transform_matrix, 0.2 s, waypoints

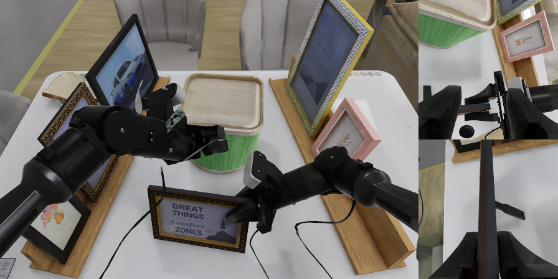R 322 -41 129, 0 78 -62, 96 -18 -23, 15. L 362 14 277, 44 -56 -70, -20 -82 54, 43. Camera 3 6 706, 67 1 -75, 0 -100 -1
right matrix: 0.289 0.957 -0.003 0.322 0.597 -0.178 0.782 -0.041 0.748 -0.229 -0.623 0.129; gripper: 0.015
left matrix: 0.876 -0.198 0.440 0.362 0.098 -0.820 -0.564 0.014 0.473 0.536 -0.699 0.277; gripper: 0.043

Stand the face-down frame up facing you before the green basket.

right matrix: 0.342 0.936 -0.082 0.299 0.569 -0.137 0.811 -0.035 0.748 -0.323 -0.579 0.123; gripper: 0.000
left matrix: 0.875 -0.199 0.441 0.362 0.097 -0.820 -0.564 0.014 0.474 0.537 -0.698 0.277; gripper: 0.044
